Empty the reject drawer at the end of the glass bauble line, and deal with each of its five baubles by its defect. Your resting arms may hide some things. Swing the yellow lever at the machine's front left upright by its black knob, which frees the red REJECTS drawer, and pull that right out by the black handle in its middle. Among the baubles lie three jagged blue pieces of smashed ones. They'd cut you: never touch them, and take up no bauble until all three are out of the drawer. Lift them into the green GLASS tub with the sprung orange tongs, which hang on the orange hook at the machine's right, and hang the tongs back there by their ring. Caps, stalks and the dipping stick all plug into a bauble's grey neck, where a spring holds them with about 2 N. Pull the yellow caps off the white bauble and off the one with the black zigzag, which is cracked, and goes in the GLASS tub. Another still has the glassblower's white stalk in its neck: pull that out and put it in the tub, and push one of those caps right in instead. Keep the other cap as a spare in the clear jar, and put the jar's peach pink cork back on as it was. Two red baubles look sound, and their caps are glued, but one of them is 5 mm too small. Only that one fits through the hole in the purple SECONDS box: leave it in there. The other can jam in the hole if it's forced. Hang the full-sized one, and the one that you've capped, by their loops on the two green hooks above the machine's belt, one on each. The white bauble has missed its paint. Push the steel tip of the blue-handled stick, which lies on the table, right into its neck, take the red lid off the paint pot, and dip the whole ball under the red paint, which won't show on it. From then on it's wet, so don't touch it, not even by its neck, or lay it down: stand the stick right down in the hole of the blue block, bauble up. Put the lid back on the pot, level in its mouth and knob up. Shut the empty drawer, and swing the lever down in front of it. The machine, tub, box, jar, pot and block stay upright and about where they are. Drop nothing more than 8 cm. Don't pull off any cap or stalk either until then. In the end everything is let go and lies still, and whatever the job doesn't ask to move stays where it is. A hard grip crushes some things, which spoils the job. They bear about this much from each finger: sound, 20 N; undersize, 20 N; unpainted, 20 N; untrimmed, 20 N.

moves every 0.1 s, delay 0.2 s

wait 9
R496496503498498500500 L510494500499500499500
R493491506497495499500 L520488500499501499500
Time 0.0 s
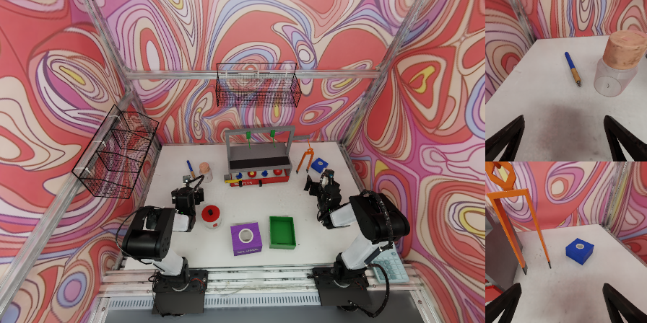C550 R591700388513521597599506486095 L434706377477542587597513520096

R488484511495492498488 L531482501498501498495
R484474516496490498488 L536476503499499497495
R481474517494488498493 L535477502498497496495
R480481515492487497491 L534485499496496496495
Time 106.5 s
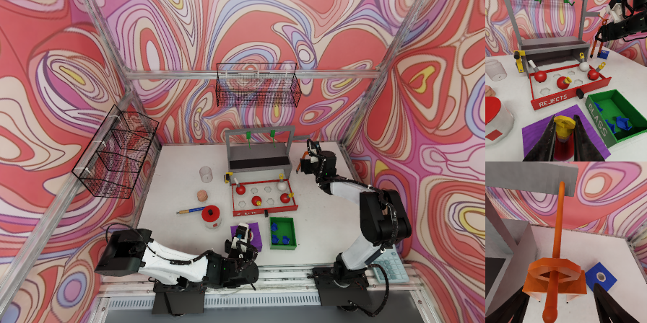C550 R581689408495543590599491510073 L504687319532524592595496468021

R501488466 L503509502
R501490464 L502510502
R500499473497499500500 L502508501
R500506476495499499500 L503511501
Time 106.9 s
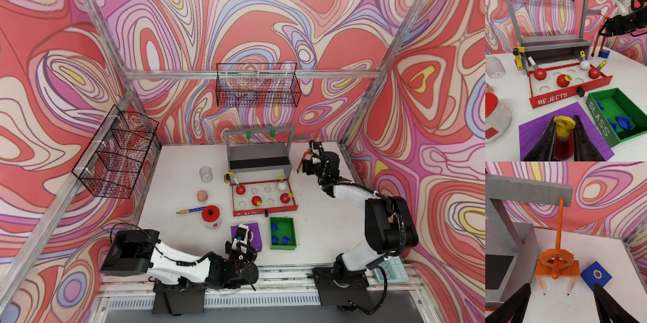C550 R581683404495540591599491510073 L504690319532523592595495469021

R500511477494499499500 L503513501
R500509476494499499500 L503515501
R500506480496500499500 L504511501
R499507485496500499500 L505507501
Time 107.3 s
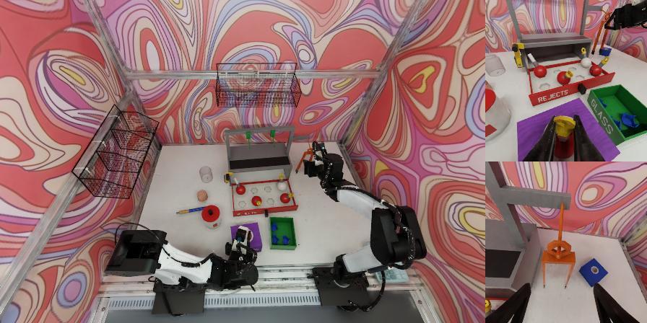C550 R581681398495540591599491510073 L503695319531524592595497469021

R500511487495500499500 L505506501
R501513488495500499500 L504508501
R501512489496500500500 L503510501
R501511489496500500500 L503509501
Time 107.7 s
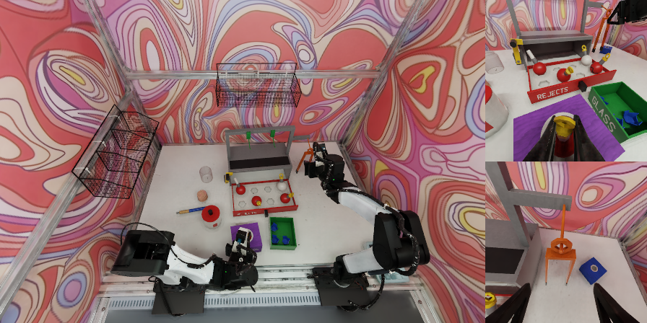C550 R581680397495540591599491510073 L504697319531524592595495469021

R501508491497500500500 L504506501
R501503495 L503507500
R500501498 L503508500498503501500
L503508500498503501500
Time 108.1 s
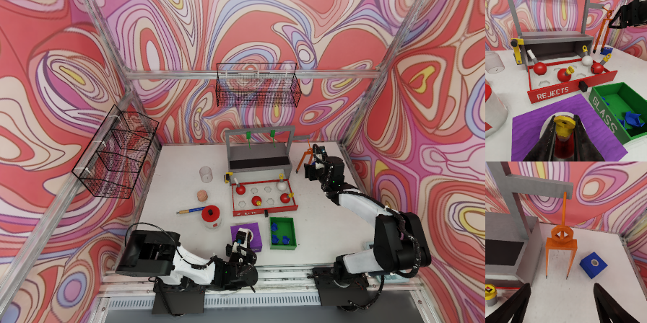C550 R581682395495543590599491510073 L504698319531522593595495470021

L503508500498503502500
L503509499497503503500
L503509499497503503500
L502508500497503502500
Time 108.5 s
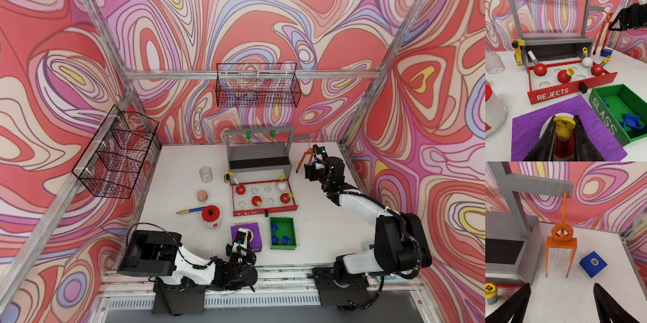C550 R581683394495543590599491510073 L504697319530520593595494470021

L502508500497503502500
L502508500497503502500
L502508500497502502500
L502508499497502502500
L502508499497502502500
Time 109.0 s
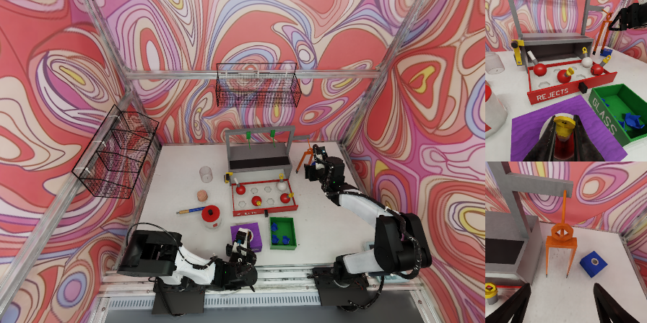C550 R581683394495543590599491510073 L504697319531521593595495470021

L502508499497502502514
L502508499497502502510
L500508500498502503505
L498508501498501504500
L497508501499501504500
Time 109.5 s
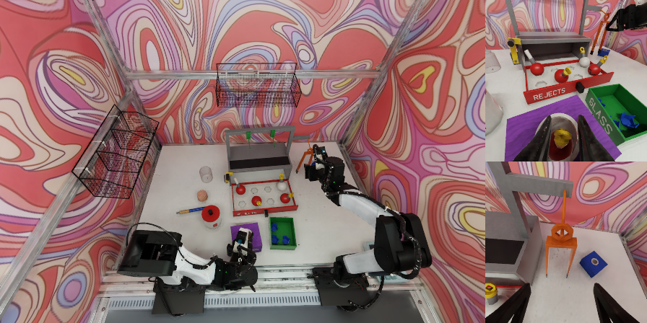C550 R581683394495543590599491510073 L505697319532521592595492469032

L498508501499501504500
L498508501499501503500
L497508501499501504500
L497497501498501503500
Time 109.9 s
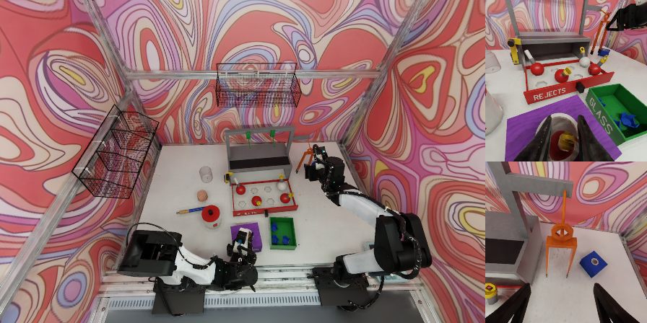C550 R581683394495543590599491510073 L505697319532521592595493469031

L497486501498501503500
L506474508498503506500
L518461515499504507500
L531468522499507509500
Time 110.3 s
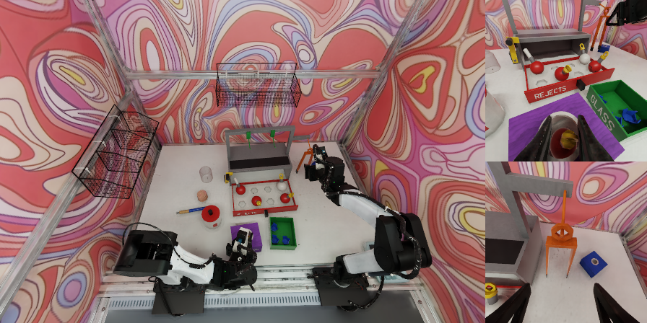C550 R581683394495543590599491510073 L504697320533526591594496467031

L537481524499511513500
L536494523500513515500
L541496523500514514500
L545491524500515511500
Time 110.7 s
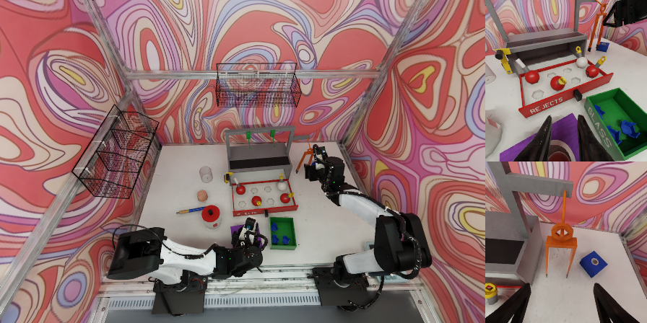C550 R581683394495543590599491510073 L512693328534534588592506462031

L547486524500514508500
L547485525501514507504
L546487525501514509500
L542489525501514510500
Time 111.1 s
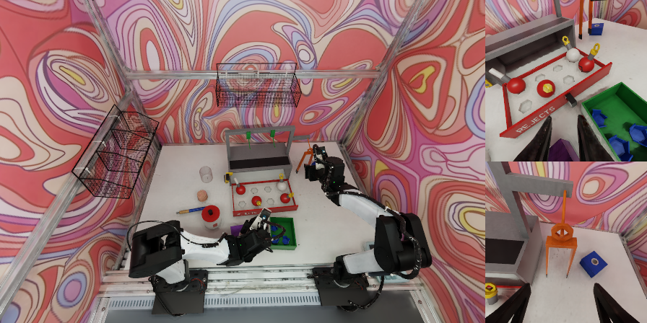C550 R581683394495543590599491510073 L523696336539543582586516451032

L542489526501514510500
L541490526501514511500
L541491525501514511500
L538491524501513511500
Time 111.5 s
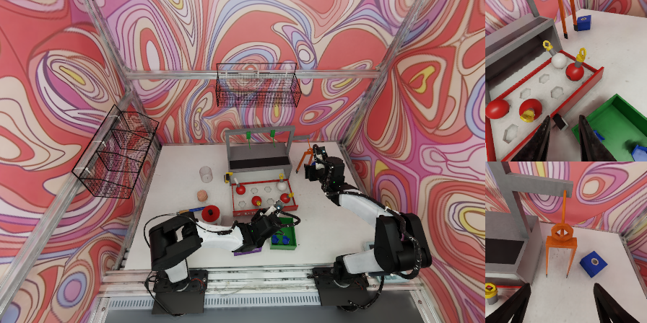C550 R581683394495543590599491510073 L535698344542551575577524441034

L533491521502512510500
L528490519502510508500
L524489516503509507500
L521488514503507505500
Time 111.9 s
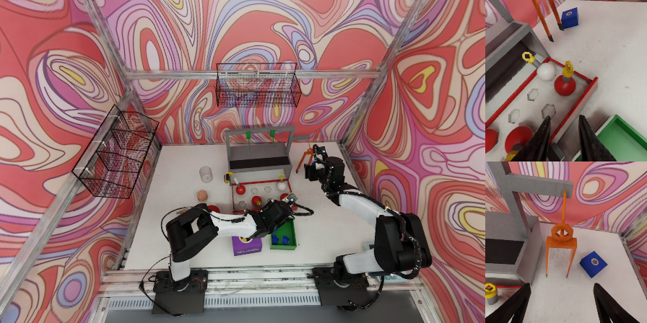C550 R581683394495543590599491510073 L544700351544558568567530432034

L516486511504505503500
L514485511504504502500
L513484511504503501500
L514483513504503500500
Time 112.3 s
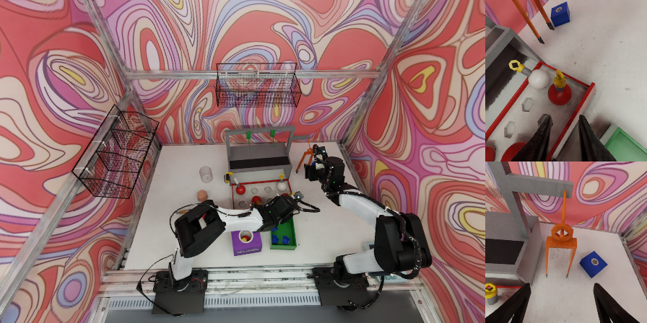C550 R581683394495543590599491510073 L548701353544562565560533427034

L514483513504503500500
L514483513504503500500
L515483513505503500500
L513483511505502499500
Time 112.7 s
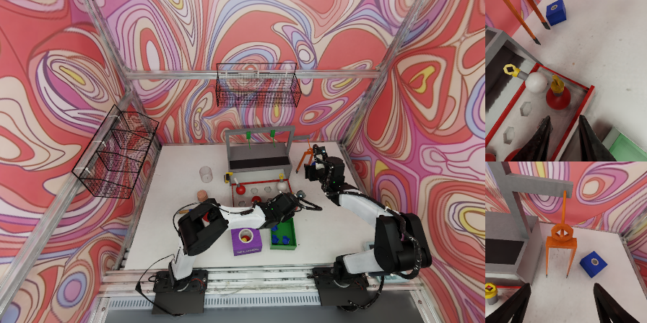C550 R581683394495543590599491510073 L550702355544564563558533425034

L510482509505501498500
L508482508505501498500
L508480508505500497500
L508480508506500497500
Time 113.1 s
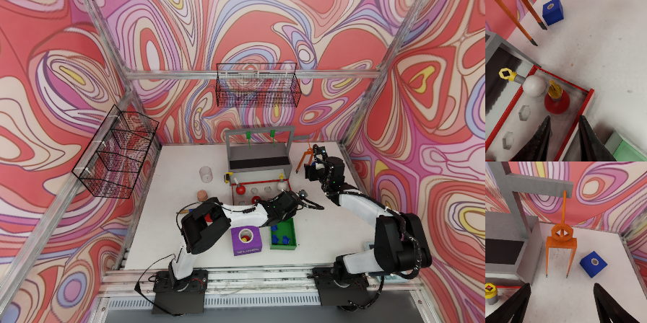C550 R581683394495543590599491510073 L551703356543566562556534424034

L509479509506500496500
L507482508505500497500
L505486507504499497500
L502490505503499498500
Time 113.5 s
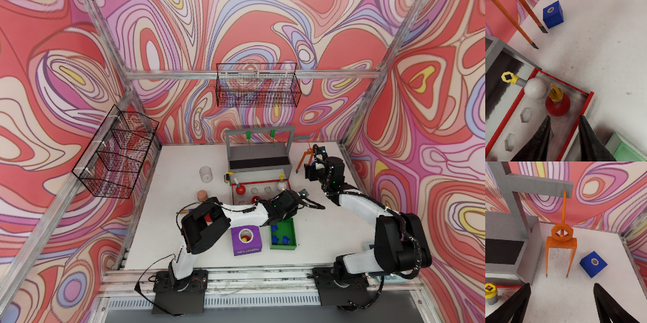C550 R581683394495543590599491510073 L553700356545564562555535424034

L500494503
L500496502
L500497501
L500498501
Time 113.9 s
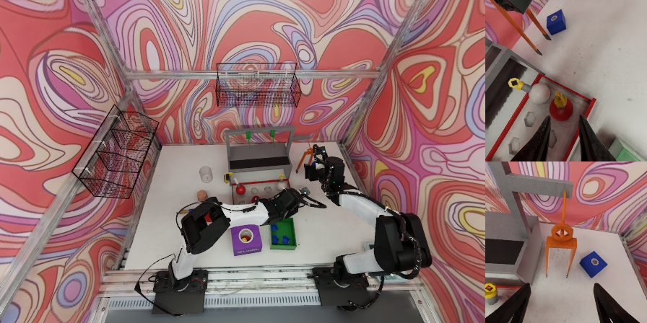C550 R581683394495543590599491510073 L553698357545562564556536425034

hold
hold
L503503506
L505508512
L506509512
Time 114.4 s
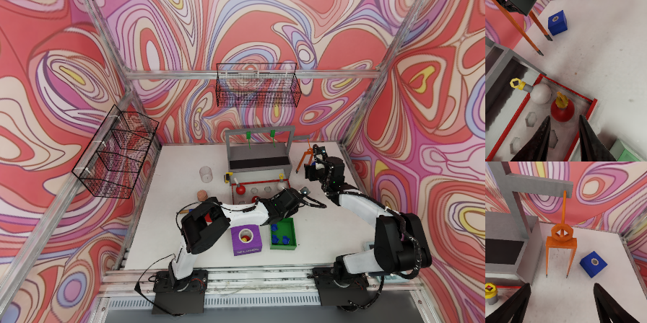C550 R581683394495543590599491510073 L553698358545562564556536426034

L506515510
L507516506
L508515505
L508513505
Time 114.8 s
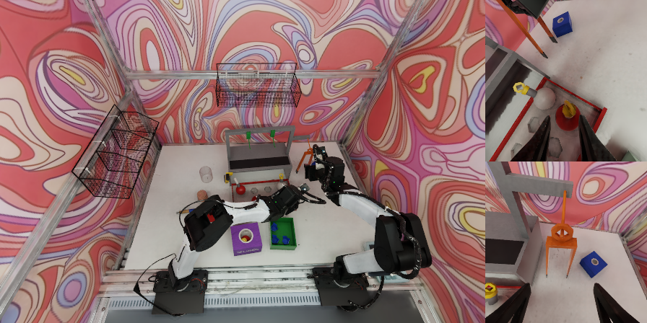C550 R581683394495543590599491510073 L554699363544561566558537427034

L506511502
L506511501498503500500
L507511501498503500500
L508513502498503500500
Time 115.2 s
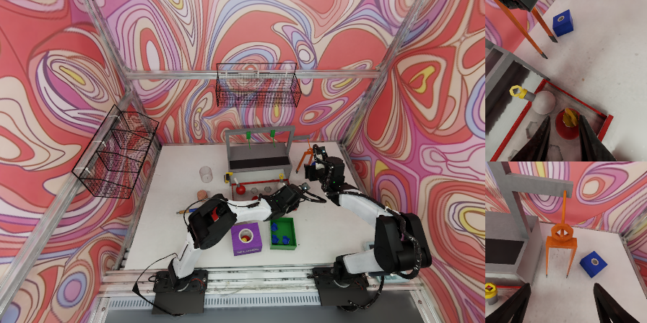C550 R581683394495543590599491510073 L555701365544560567558537428034

L507514502498502500500
L506513500498502501500
L505510498498503501500
L504508497498503500500
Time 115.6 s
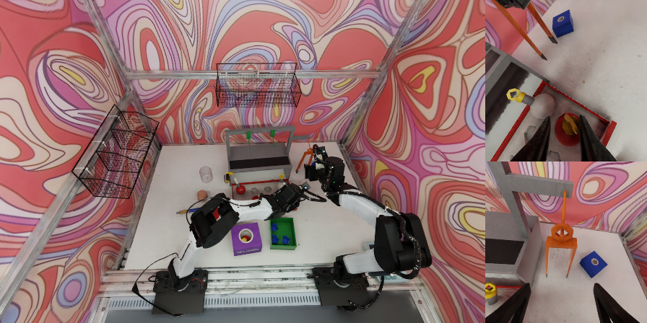C550 R581683394495543590599491510073 L557702366544560567558537428034

L503508496498503500500
L503508496498502500500
L502509496497502501500
L501509496498502501500
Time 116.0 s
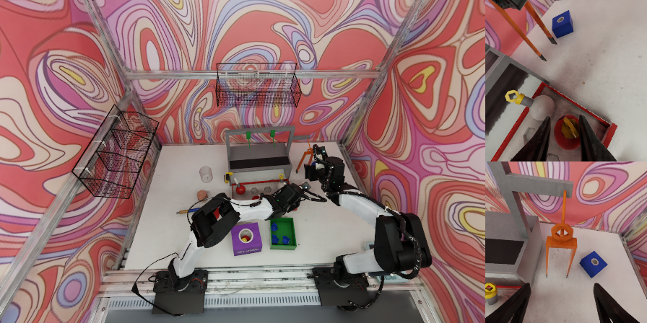C550 R581683394495543590599491510073 L557702367545560567558537427034

L501508497
L500505498
L499504499
L499502499
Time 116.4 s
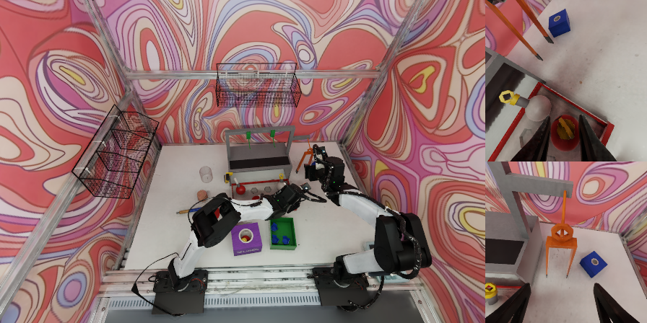C550 R581683394495543590599491510073 L558704366546561565557536426034

L499502499
L499502499
L499502499
L499502499
L499502499
L499502500
L499502499
L499502500
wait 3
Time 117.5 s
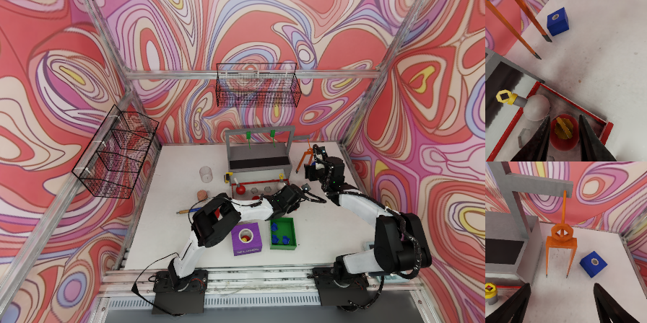C550 R581683394495543590599491510073 L558704366546561564556536426034

hold
R507500500 L500500500500500500495
R514500500 L500499500500500500495
R524500500 L500493500500500500495
R530500500 L500488500500500500495
R525500499 L500486500500500500495
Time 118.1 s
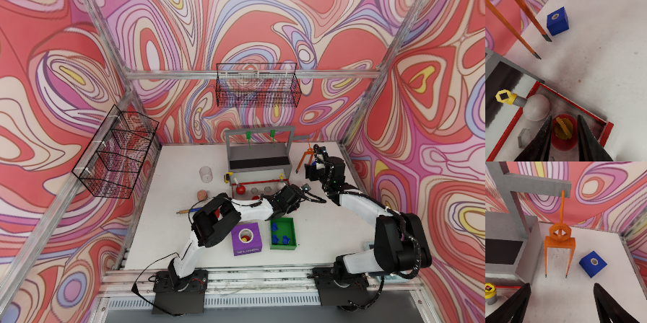C550 R584683395496543590599491509073 L558704366546561564556536426030

R516500498500497499500 L500479500500500500495
R509499498500496499500 L501473501500500499495
R508500498500496499500 L502468501501500498495
R508500498 L503465502501500497495
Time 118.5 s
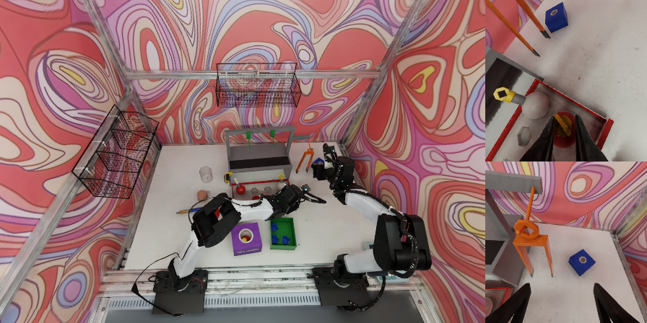C550 R591683395497543590599492508073 L557705365544563564555537425024

R506500498 L502467501502500497495
R502500498 L502465501502500496495
R501500498 L503462502502500496495
R502500498 L503459502502500496495
